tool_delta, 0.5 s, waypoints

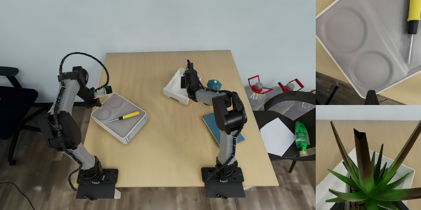R 163 799 739, 1 46 89, 100 -2 -1, 54. L -332 758 519, 22 97 13, 37 4 -93, 0. Camera 930, -2 83 56, 100 3 0

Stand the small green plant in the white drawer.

R529512554452503525459 L500500500500500500500
